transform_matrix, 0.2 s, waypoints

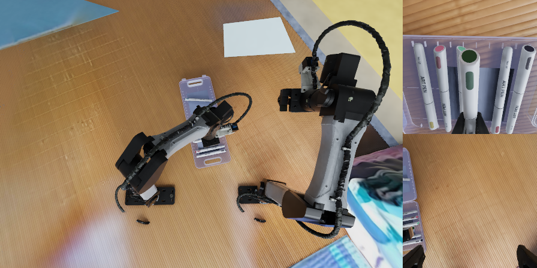R 279 -277 300, 47 -1 -88, 0 -100 1, 93. L 230 -14 53, 6 -6 -100, -97 -22 -4, 11. Camera -14 19 878, 30 0 -95, -1 -100 0
right matrix: 0.882 0.003 0.471 0.279 0.007 -1.000 -0.008 -0.277 0.471 0.010 -0.882 0.300; gripper: 0.093
left matrix: 0.217 -0.974 0.060 0.230 -0.973 -0.220 -0.062 -0.014 0.073 -0.045 -0.996 0.053; gripper: 0.011

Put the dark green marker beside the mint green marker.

right matrix: 0.882 0.003 0.472 0.279 0.007 -1.000 -0.007 -0.277 0.472 0.010 -0.882 0.300
left matrix: 0.212 -0.975 0.065 0.223 -0.974 -0.216 -0.073 -0.016 0.085 -0.048 -0.995 0.053; gripper: 0.004
